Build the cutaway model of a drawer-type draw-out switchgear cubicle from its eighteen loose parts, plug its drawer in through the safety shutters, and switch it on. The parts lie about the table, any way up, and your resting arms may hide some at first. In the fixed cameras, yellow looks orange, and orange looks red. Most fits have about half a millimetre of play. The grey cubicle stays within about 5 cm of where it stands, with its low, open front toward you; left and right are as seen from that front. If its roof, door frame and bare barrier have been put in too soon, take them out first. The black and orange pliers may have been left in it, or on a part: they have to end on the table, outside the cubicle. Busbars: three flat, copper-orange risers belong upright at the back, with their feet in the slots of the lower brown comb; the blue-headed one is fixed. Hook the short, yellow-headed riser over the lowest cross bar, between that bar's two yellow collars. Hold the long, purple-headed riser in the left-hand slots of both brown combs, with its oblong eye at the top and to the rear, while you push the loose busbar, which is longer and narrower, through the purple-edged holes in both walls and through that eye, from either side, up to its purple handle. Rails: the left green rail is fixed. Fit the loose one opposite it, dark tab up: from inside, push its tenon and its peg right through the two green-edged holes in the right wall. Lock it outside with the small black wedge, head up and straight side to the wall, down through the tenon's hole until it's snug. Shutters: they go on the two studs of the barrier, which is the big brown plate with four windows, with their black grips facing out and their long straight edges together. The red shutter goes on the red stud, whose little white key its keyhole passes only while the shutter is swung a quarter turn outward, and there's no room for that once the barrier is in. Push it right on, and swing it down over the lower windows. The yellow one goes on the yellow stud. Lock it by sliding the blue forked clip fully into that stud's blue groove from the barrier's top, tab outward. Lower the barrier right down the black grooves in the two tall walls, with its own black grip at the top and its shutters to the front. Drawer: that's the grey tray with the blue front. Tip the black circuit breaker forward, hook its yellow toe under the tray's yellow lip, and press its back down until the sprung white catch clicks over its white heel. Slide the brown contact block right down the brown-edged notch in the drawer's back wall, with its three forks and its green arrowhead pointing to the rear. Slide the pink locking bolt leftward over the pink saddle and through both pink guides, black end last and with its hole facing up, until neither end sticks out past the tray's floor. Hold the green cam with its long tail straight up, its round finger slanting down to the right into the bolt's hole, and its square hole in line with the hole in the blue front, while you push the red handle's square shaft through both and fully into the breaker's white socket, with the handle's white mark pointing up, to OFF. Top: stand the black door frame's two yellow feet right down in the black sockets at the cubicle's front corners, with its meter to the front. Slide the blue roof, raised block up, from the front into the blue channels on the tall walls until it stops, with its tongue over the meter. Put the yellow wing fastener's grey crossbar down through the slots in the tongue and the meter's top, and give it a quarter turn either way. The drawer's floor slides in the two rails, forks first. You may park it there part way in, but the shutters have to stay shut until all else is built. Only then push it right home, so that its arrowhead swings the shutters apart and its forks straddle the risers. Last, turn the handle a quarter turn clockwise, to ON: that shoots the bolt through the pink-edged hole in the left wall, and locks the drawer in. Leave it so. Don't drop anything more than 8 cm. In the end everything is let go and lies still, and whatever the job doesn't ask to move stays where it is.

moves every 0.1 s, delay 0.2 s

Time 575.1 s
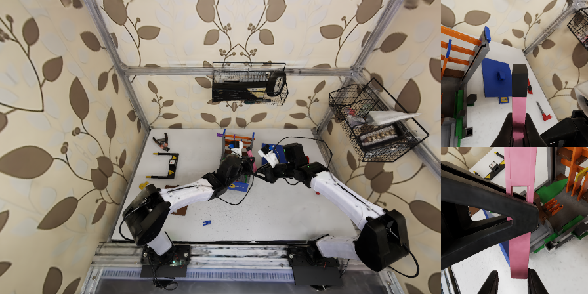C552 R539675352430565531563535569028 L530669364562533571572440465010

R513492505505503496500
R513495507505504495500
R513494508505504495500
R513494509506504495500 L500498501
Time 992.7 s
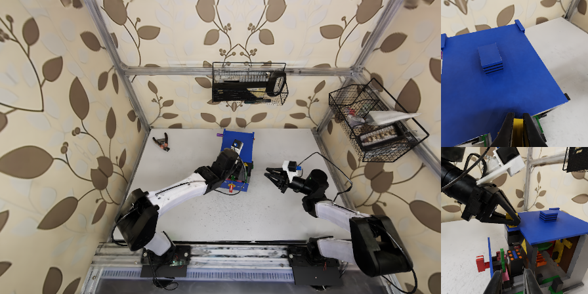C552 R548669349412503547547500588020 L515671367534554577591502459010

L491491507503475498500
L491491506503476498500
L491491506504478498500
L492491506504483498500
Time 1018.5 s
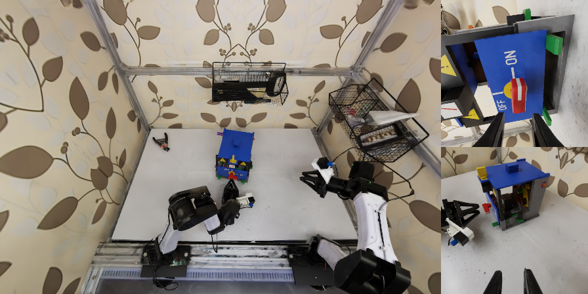C552 R581664341433546559566500575020 L512702352510511599484598490030

L504503486497501499500
L508506472494501499500
L508505460494501499506
L502505458494499501506
L495507458494497502500
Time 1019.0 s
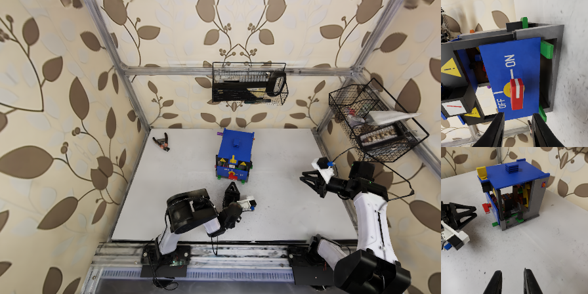C552 R581664341433546559566500575020 L516701344514514598486598488033

L491508473495495503500
L486504473497495504500
L481500471499496504500
L479493466501497504500
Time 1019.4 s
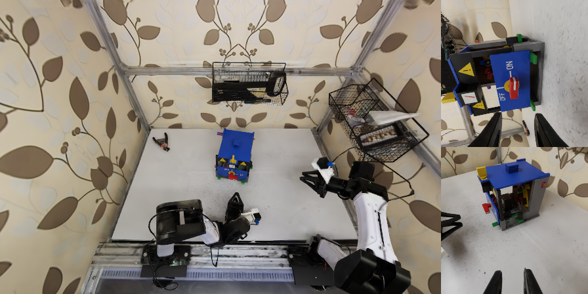C552 R581664341433546559566500575020 L516701332515519597487598483036

L474496487494497502506
L467503514486495502506
L469509524486494503500
L471515524481498503500
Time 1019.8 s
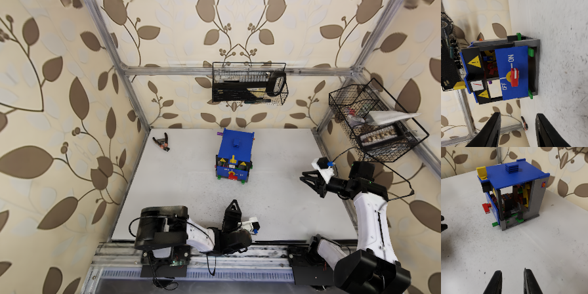C552 R581664341433546559566500575020 L511696326515522597490597480041

L473519521477502501500
L469517520474504497505
L467515518473504493505
L471516507473507491505
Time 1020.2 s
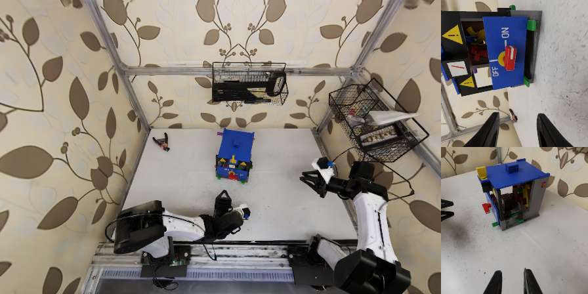C552 R581664341433546559566500575020 L500695337509538592496593463043

L472517501473509490500
L474515493474511488505
L475512488476512485500
L479510486476512485500
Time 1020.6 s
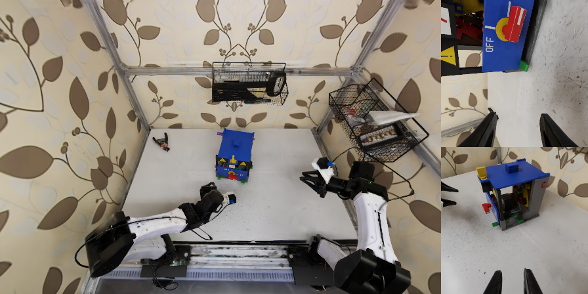C552 R581664341433546559566500575020 L486694343515554583511582444049

L483509486475511485500
L487507488474510485505
L490499491474508484505
L493487494478507480505
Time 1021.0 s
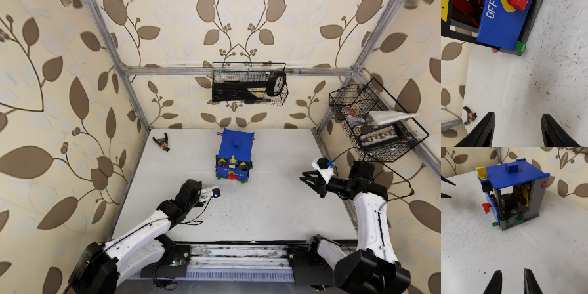C552 R581664341433546559566500575020 L473696343524567571524567429053

L494483493479506478500
L494481490481505476500
L495478488483504475500
L496472487486503473500
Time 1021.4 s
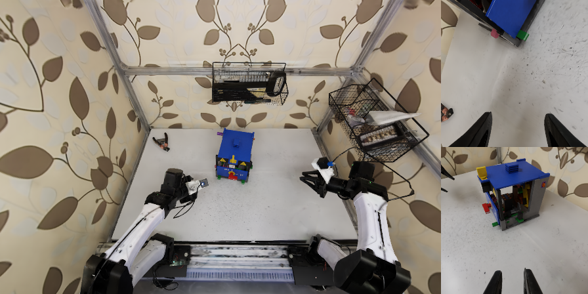C552 R581664341433546559566500575020 L465691345534573559539547420057

L496467488489503472500
L497463489491502471500
L497459489494501470500
L497456490497501469500
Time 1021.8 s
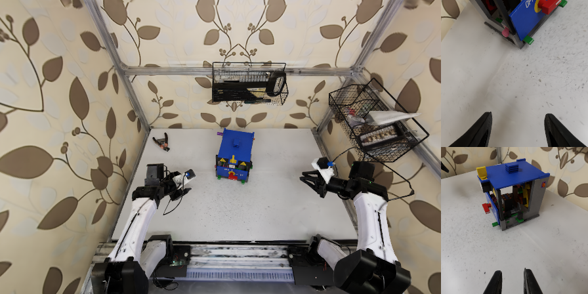C552 R581664341433546559566500575020 L457683344546569555554528420057

L496453490499500469500
L497453492501500470500
L497453492503499472500
L503465493503502479500
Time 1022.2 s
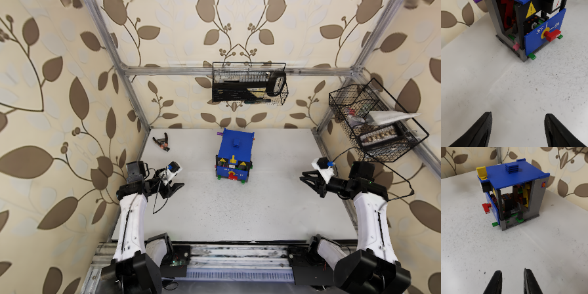C552 R581664341433546559566500575020 L450672343557557559566512425057

L507476495503504485500
L509485497502505490500
L507488498502505492500
L506490499502504494500
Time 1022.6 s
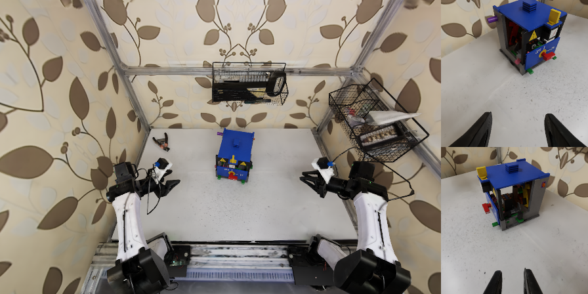C552 R581664341433546559566500575020 L449666342562548561569504427057

L505490500502504494500
L504491500503503496500
L503493500502502497500
L502496500
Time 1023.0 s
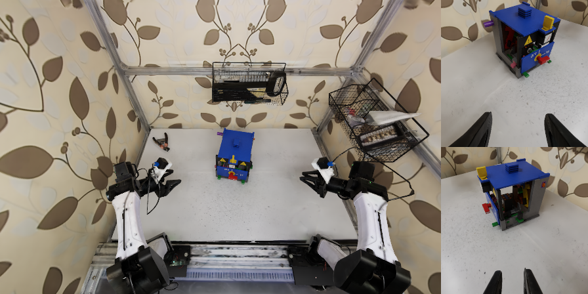C552 R581664341433546559566500575020 L450665341566545560567501425057

hold
hold
hold
hold
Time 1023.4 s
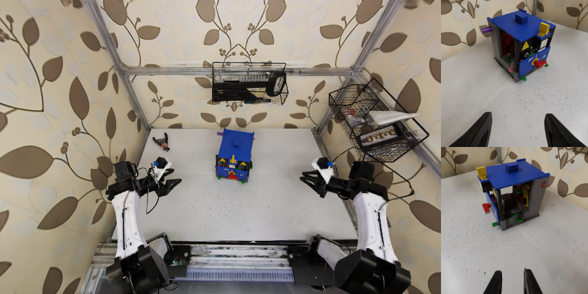C552 R581664341433546559566500575020 L451664341568543560566501425057

hold
hold
hold
hold
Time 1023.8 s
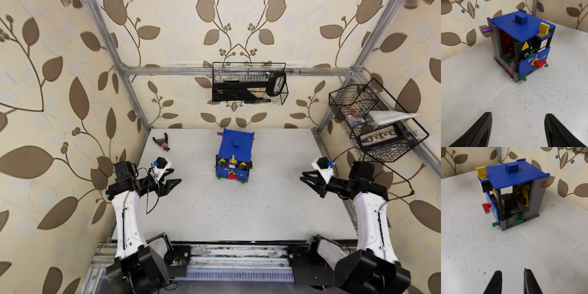C552 R581664341433546559566500575020 L451664341568543560566501425057

hold
hold
hold
hold
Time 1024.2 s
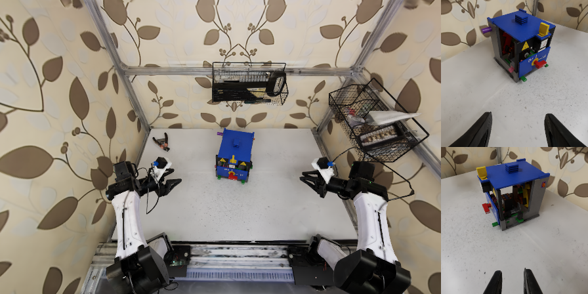C552 R581664341433546559566500575020 L451664341568543560566501425057

hold
hold
hold
hold
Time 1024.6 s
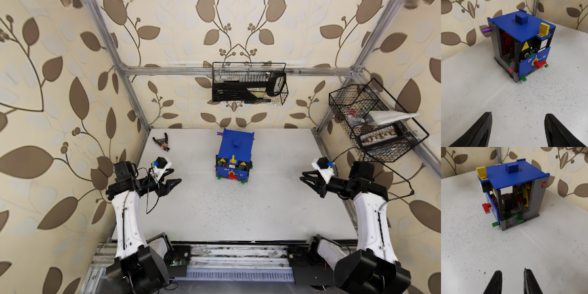C552 R581664341433546559566500575020 L451664341568543560566501425057

done
